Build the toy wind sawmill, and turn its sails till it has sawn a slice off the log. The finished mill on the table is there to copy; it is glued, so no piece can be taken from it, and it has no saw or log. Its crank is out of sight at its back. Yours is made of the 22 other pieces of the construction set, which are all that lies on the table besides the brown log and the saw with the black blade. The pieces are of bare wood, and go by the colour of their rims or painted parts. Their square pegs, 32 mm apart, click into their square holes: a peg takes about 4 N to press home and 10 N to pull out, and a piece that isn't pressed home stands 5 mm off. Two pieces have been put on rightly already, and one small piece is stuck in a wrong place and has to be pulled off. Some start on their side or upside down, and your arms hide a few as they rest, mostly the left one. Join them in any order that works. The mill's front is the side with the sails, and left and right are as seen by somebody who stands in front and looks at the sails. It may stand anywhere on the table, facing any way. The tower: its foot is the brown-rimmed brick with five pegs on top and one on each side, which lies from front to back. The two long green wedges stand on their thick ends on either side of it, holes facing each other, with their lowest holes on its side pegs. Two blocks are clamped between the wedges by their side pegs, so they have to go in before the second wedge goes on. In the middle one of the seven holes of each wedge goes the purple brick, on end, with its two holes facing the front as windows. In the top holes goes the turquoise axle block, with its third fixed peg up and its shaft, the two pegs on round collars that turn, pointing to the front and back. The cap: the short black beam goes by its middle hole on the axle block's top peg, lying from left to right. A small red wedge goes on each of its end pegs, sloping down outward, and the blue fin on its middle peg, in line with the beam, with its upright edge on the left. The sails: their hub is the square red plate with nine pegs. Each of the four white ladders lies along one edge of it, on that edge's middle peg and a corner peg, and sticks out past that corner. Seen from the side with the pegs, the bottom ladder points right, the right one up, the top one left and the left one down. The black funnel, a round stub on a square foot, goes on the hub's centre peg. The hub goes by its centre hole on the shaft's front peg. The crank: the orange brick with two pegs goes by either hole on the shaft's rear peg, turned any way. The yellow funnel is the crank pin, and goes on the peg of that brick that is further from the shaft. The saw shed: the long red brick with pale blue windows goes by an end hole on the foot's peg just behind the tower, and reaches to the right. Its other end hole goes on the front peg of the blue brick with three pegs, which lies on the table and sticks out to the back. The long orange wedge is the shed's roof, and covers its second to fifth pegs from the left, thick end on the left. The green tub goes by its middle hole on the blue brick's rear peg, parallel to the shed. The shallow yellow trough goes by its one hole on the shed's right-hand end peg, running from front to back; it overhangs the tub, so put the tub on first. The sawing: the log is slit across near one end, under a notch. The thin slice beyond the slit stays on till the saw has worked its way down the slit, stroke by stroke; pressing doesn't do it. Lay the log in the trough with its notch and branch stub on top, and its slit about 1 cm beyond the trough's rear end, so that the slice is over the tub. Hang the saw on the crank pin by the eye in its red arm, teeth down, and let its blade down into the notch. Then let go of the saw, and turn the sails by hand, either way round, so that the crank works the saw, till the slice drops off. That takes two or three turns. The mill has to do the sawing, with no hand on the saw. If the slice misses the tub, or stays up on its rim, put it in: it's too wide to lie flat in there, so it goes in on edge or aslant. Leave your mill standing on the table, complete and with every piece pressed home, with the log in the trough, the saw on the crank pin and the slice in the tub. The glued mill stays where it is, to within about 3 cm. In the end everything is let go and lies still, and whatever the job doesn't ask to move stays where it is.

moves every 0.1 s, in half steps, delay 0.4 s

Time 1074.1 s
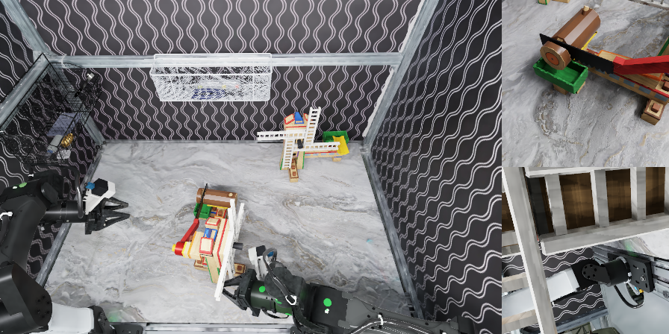C552 R479672298410535526530593480000 L413670345580551531537499407033

R512448549502474494500
R508462533501472496500
R502472515502470499500
R500480500502474499500
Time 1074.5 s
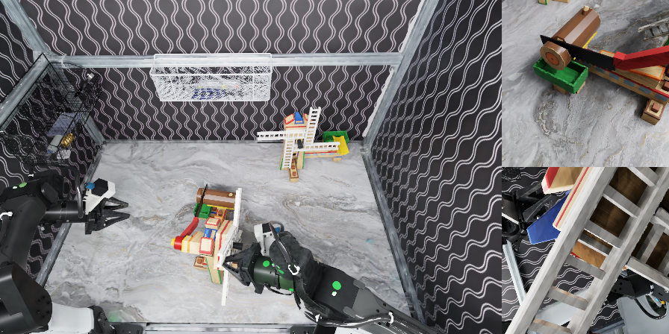C552 R482655310412536532530593477000 L413670345580551531537499407033

R502476501504480501500
R503476505504484501500
R505478514504486501500
R505480514504488501500
